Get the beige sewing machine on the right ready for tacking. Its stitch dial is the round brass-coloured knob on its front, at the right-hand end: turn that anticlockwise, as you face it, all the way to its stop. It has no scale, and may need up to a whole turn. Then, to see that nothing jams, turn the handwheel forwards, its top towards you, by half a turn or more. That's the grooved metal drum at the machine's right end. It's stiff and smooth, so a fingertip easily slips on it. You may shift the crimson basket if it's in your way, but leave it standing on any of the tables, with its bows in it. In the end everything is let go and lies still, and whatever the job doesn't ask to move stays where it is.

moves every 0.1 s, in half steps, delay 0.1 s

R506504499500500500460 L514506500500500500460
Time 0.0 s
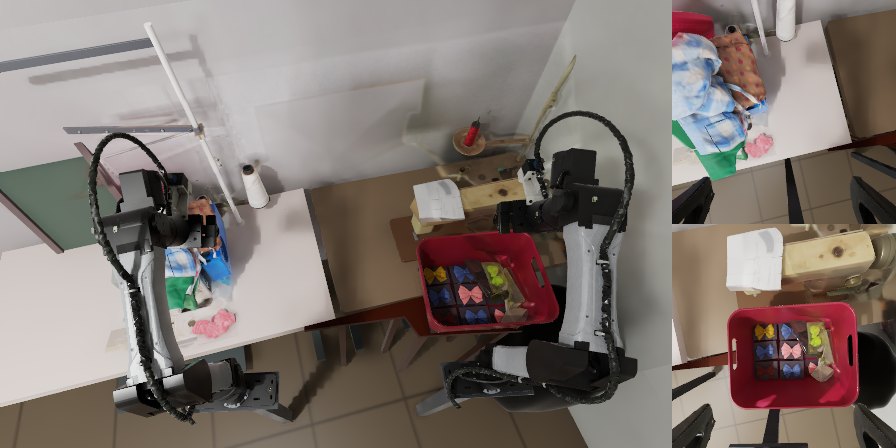C559 R595673356499589545600500503093 L419670349500587549600499502093

R513508498500500500460 L532510498501500498460
R524518499502500501476 L563522497501498498476
R533522499503498502495 L585524492504496498500
R540526499508494503500 L611528491507492497500
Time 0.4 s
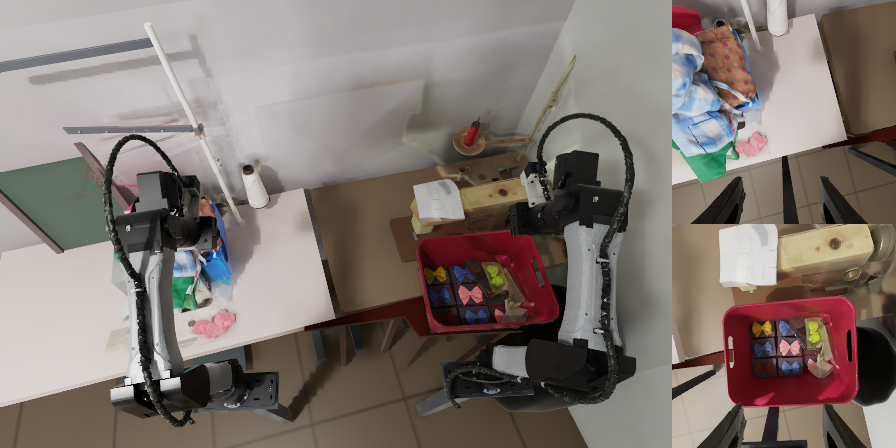C559 R599677355500591542600501500051 L429675349504588547600497498050

R545526500512492503500 L622534493508486495500
R546526502514488504500 L628540499509482494500
R546526505515486502500 L627542503509478494500
R546528510515486502500 L625542507511474493500
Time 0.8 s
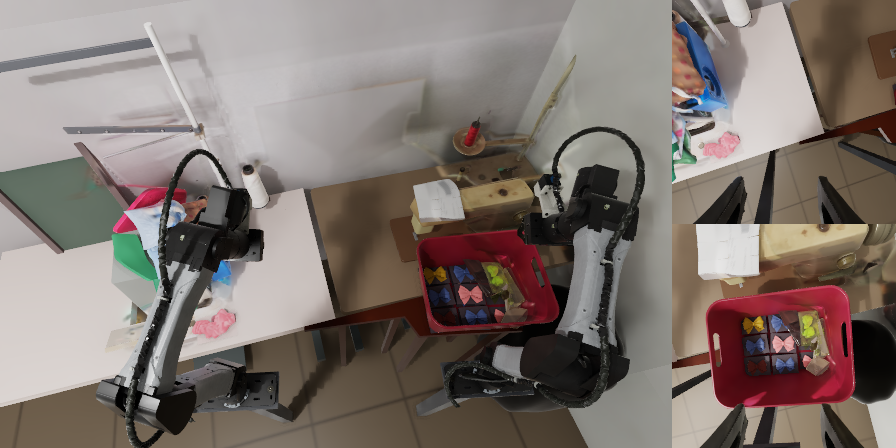C559 R607684353498591542600503498050 L450682346507589546600495494050

R546532510515486502500 L627544511511474493500
R546534510515486502500 L628552513510474492500
R546536512513486501500 L630554514510474492500
R548540513512486503500 L630554514510476492500
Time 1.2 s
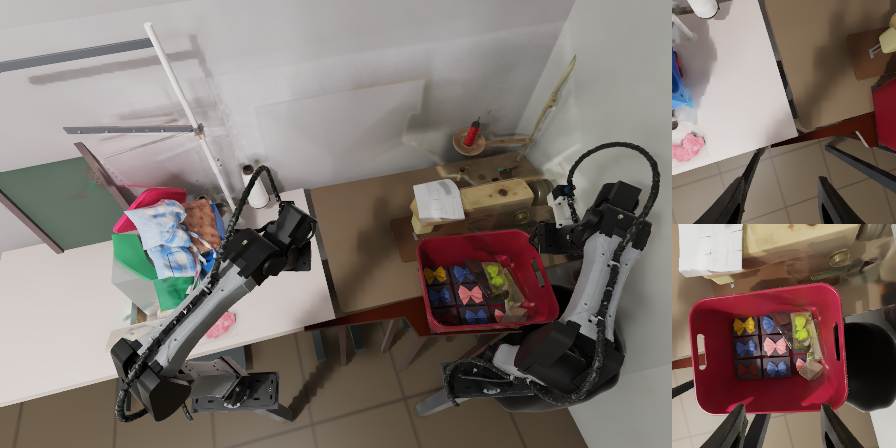C559 R617692351496589544600506499050 L477692345508588547600493497050

R550546514512486503500 L633554514511478490500
R549550512512486503500 L634554512511480490500
R548550513512486503500 L639546515512482488500
R548550513512486503500 L642544517513484487500
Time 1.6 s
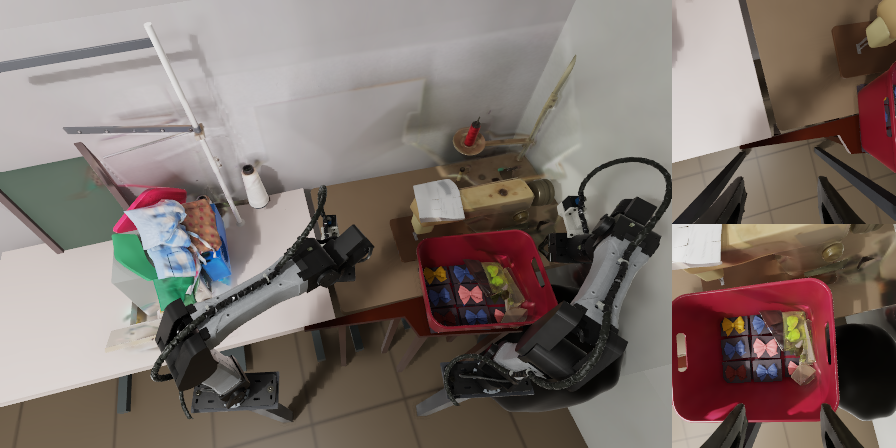C559 R624700351493589545600508500050 L497704344507588547600492501050

R548554513513488501500 L643546516513486487500
R546560512512488503500 L638554512512486488500
R546562512511488502500 L638558512511488490500
R547566515512488500500 L634564512510488492500
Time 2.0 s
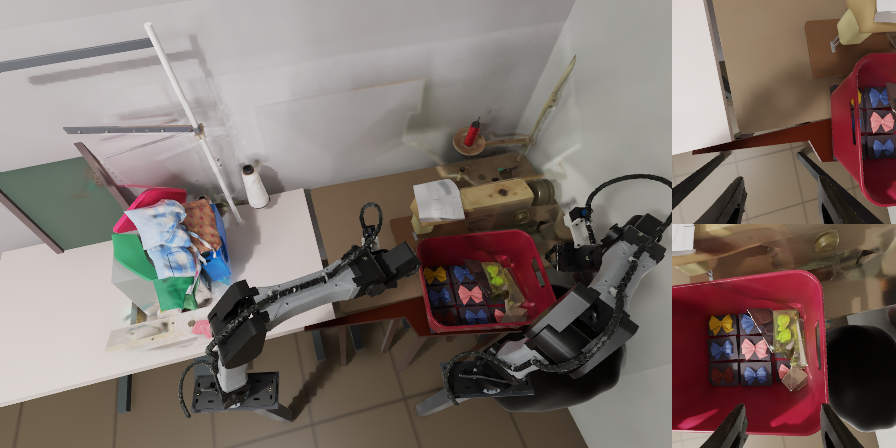C559 R634712351489588546599511502050 L524716344510587549599487504050

R545572514512490500500 L631570513510490492500
R540574515512490500500 L615574512509490494500
R537574516512492500500 L601576511508492495500
R529568518512492500500 L577570512507492500500
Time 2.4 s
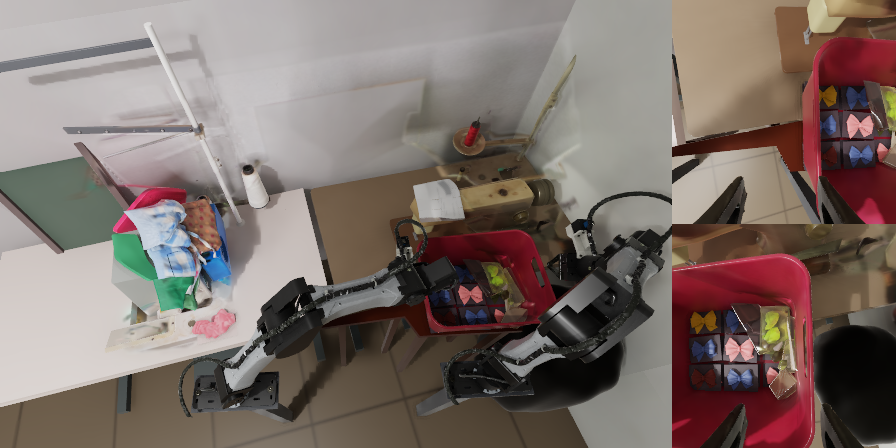C559 R640725351487587547599512504050 L545730345512586550598482506050

R523562516512492500500 L563564513507494500500
R516550517512494500500 L540552511506494501500
R512542515510494499500 L527544510506496501500
R506528513510496499500 L516530508505496503500
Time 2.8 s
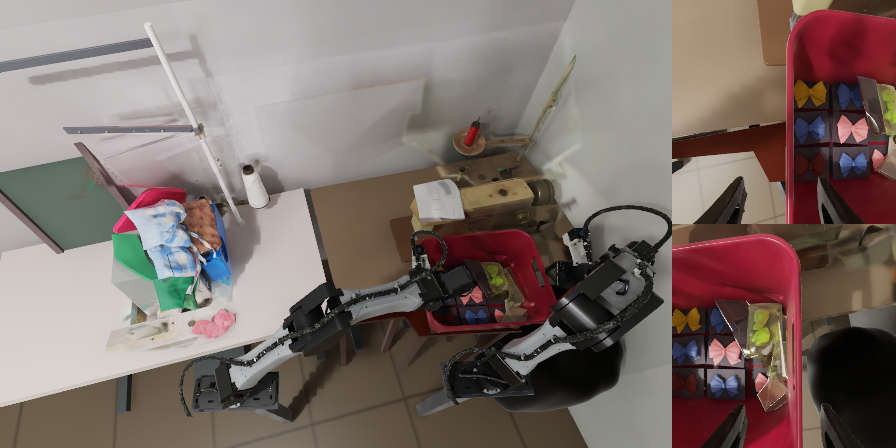C559 R643734352487587548599512505050 L553740346513585551598481508050

R504520512509496501500 L510520506505498503500
R501510510508496503500 L506510506507498504500
R497504508506496501500 L501504503507498504500
R495502504505496503500 L498504503506498506500
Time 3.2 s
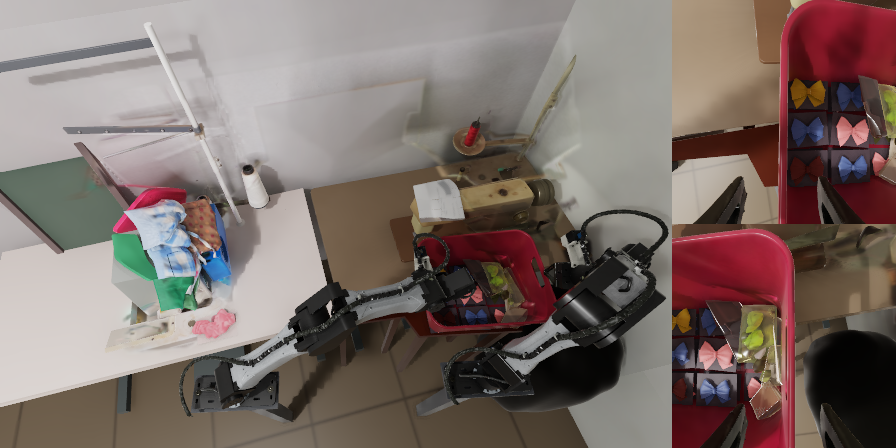C559 R644738353488586549599511506050 L555743346513585551598480508050

R493500503505496503500 L498504503506498506500
R492500502504496505500 L496504502506498506500
R492500502504496505500 L494506501506498506500
R493502500504498505500 L493508500503498507500
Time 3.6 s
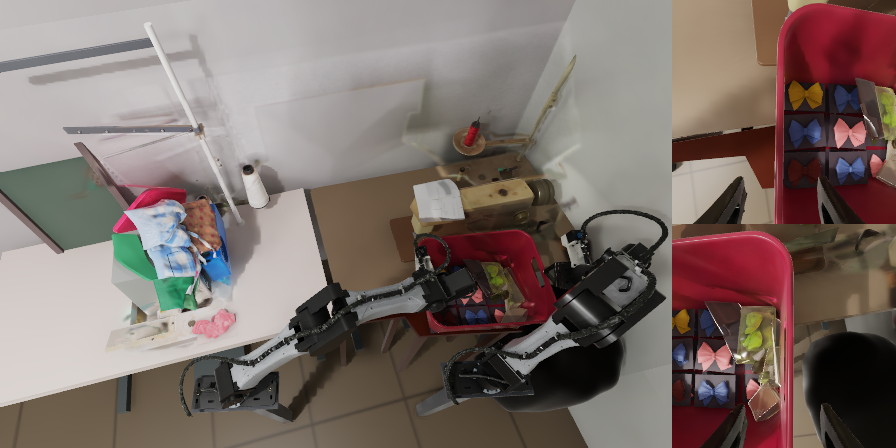C559 R645737353488586550599510507050 L556742347513584553598480509050

R493502500 L494506501
R496504500 L494502501
L496500500
hold
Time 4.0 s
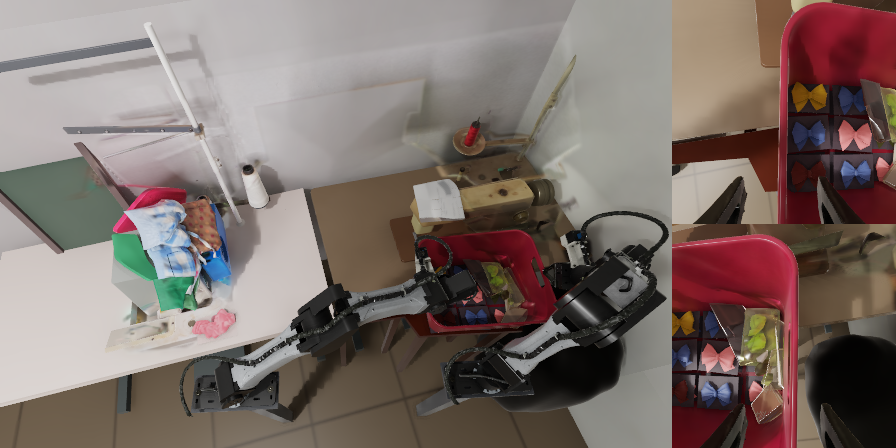C559 R644738353486585551599512508050 L555743347511584553598482509050

hold
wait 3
R502512504 L504506505
R505524508499502502500 L505516510500502500500
R505542515500502504500 L509532520
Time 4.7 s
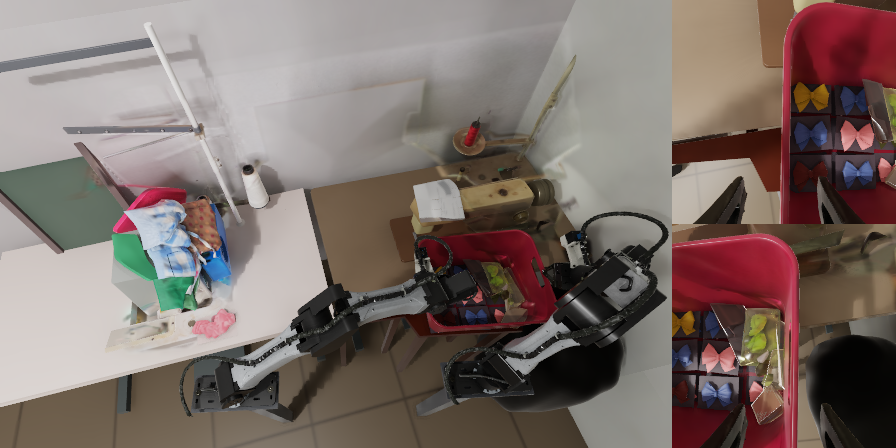C559 R644739353485585551599512508050 L555744347510584553598482509050

R503556521499502506500 L510548530499504502500
R501560529500502507500 L514556534
R501560533501504506500 L511558542
R498550537 L510550544
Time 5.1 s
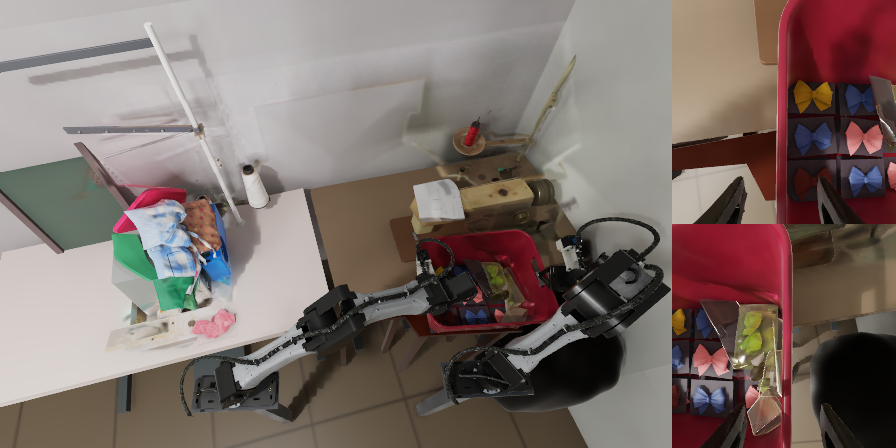C559 R645748355482585549598517507050 L557751349509584553598484508050

R498542537 L511542540
R499530532503502499482 L512532531499504497482
R498524527503502499482 L510526525499504497482
R498514522503502499490 L507518519498504496491
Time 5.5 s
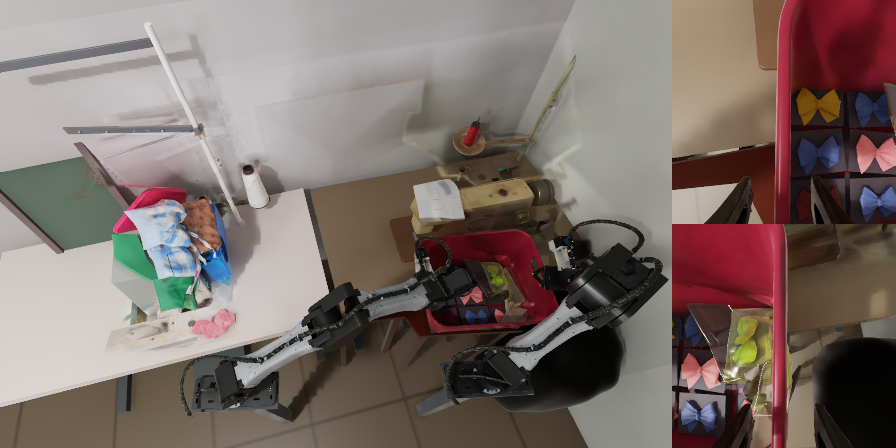C559 R644755359482585550598518507037 L557757354509584554598485508037

R498508518 L507514516
R497504512501502498467 L503508514497504498467
R496504510500502500467 L504508512497504498467
R495504509499502502488 L504508509497502498488
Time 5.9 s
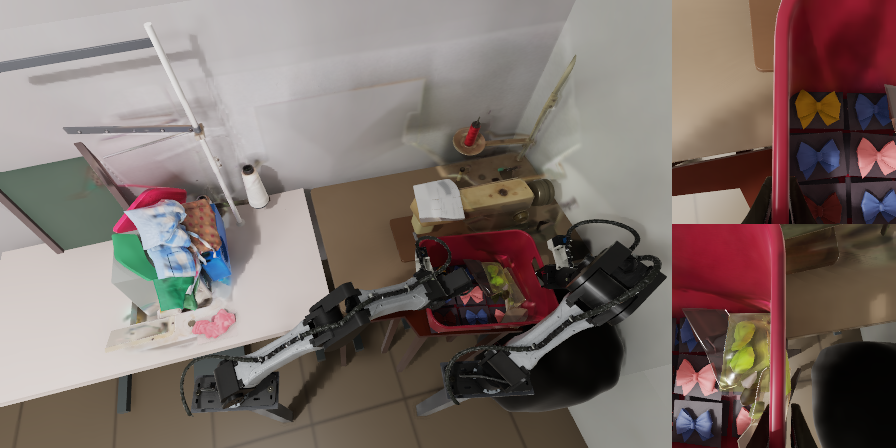C559 R644756360481584551598518506004 L559758355510583554598483508004

R501504506 L497510508
R501504506 L496510507
R500504504 L495510504
R501504503 L494510501
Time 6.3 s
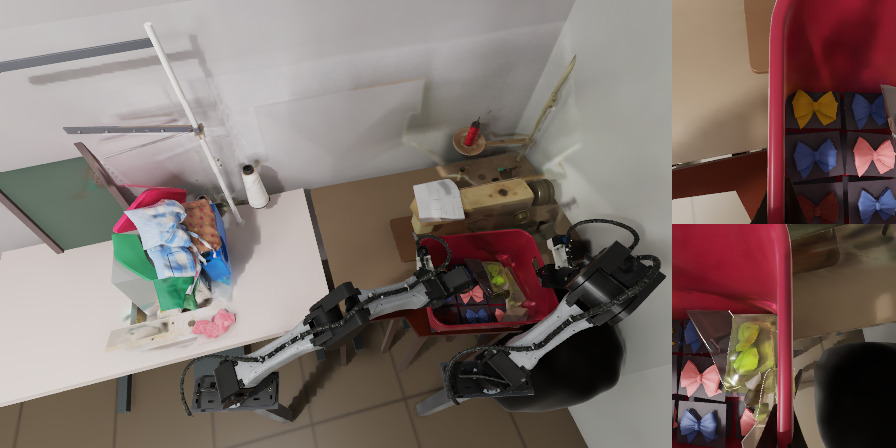C559 R644756361482584551598518505004 L559758356511583554598483507004

R499504502 L496508500
R500504500 L495508497
R500504500 L495508497
R500504500 L498506496
R500504500 L498506496
R500504500 L498506496
R500504500 L498506499
R500504500 L498504499
R500504500 L498504499
R500504500 L498504499
R501504498 L497504498
R501504498 L498504499
R499504497 L497504498
R499504497 L497504498
R499504497 L497504498
R499504497 L497504498
R499504497 L497504498
R499504497 L498504499
R499504497 L498504499
R501504498 L498504499
R499504497 L498504499
R499504497 L498504499
R499504497 L498504499
R499504497 L498504499
R500494500 L498494499
R500486500500500500497 L500486500
R498474496 L498474496
R495464492 L495464492
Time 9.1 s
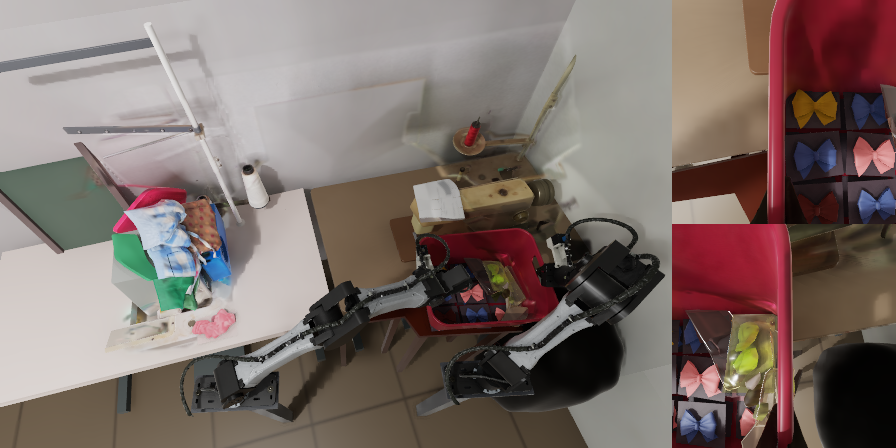C559 R644756362482584551598518505004 L559758356511584554598482507004

R493458489 L493458489
R492450486 L491452485
R492448486 L489450484
R491450488 L490450486
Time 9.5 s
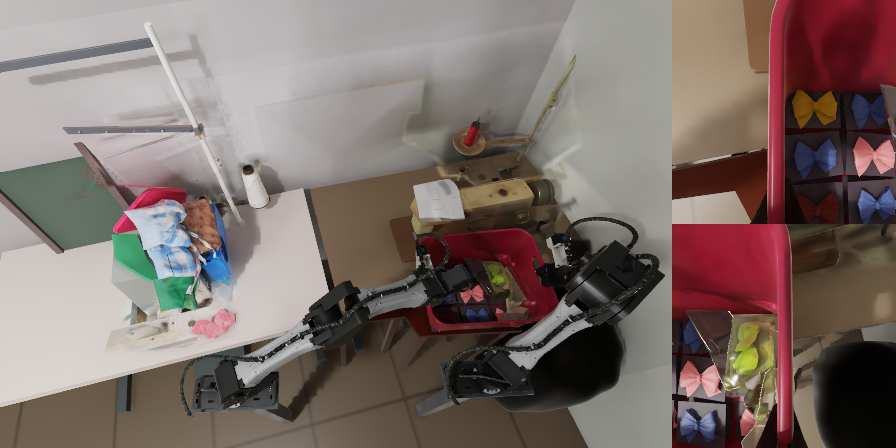C559 R644755361483585549598517505004 L559758355512585552598482507004

R494454491 L492452490
R493456496508500503497 L493454493
R493456496509500501497 L491454495506500501496
R493456496509500501497 L491454495506500501496
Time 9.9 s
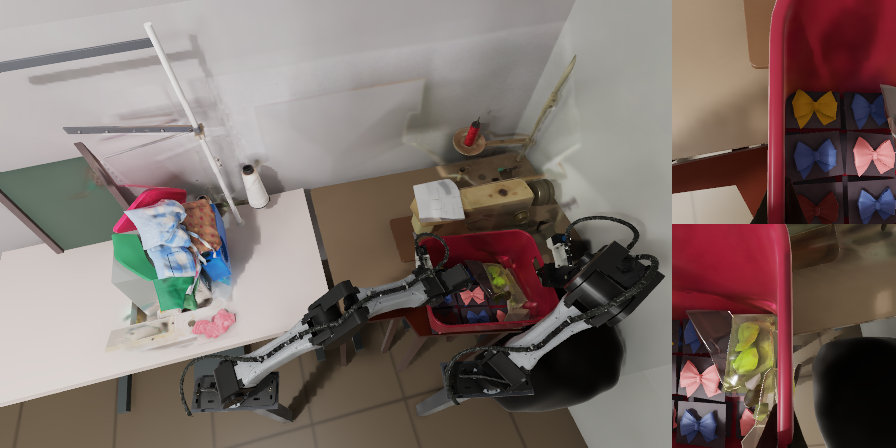C559 R644755360483586549598517504004 L559758355512585551598482507004

R495456497508500503497 L491454495506500501496
R496458502511498502497 L496456500508500503496
R499464509511498502497 L500462504509500501496
R500472512511498502497 L500472507509500501496
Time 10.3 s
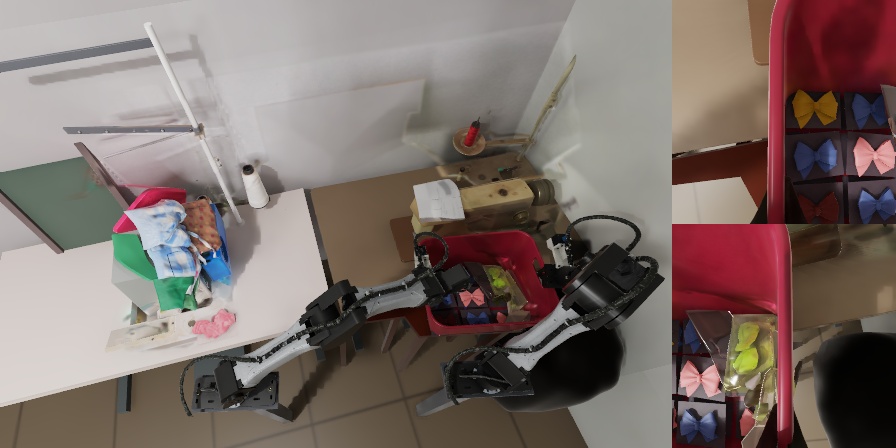C559 R642752358483587547598517504004 L558755353512586550598482507004

R499482513511498502497 L501480510509500501496
R499488513509498501497 L501486510509500501496
R500490512509498501497 L502490508507500500496
R501492510 L503494507
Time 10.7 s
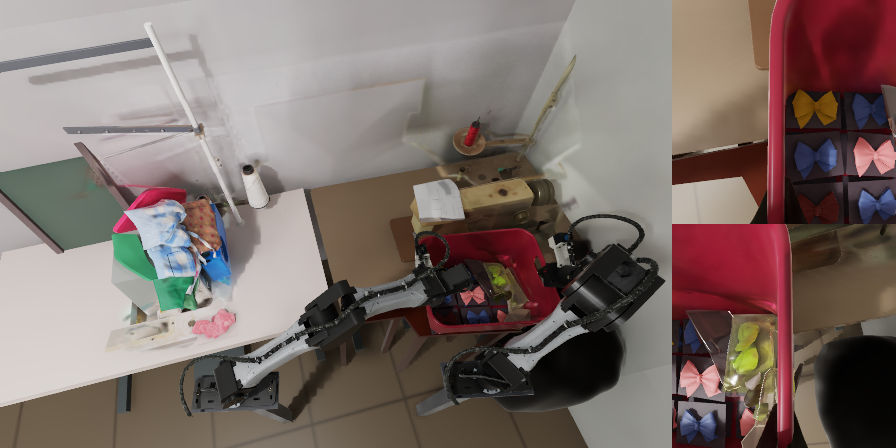C559 R642750359482585550598518505004 L557752354511585552598483507004

R501496506 L504496505
R502498504 L505500503
L503500502
L503502502
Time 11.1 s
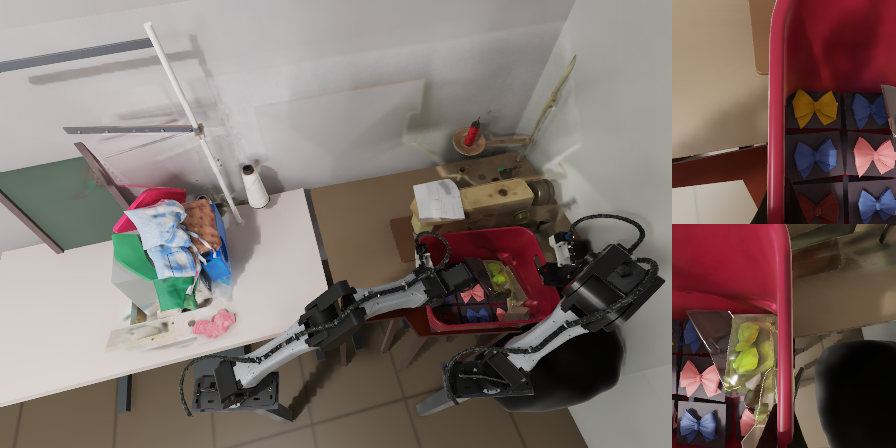C559 R642750359482584551598518505004 L557752354511584554598483507004

L504502500
hold
hold
R489500498 L489500498
R476500497 L476500497
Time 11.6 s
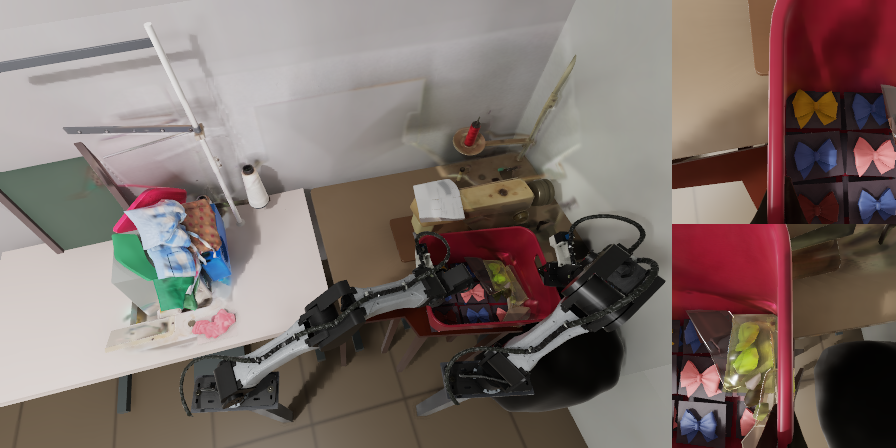C559 R642749359482584551598518506004 L557752354511583554598482507004

R447500491 L449500492
R427502488 L426498490
R416504488 L414500491
R415504492 L413502496
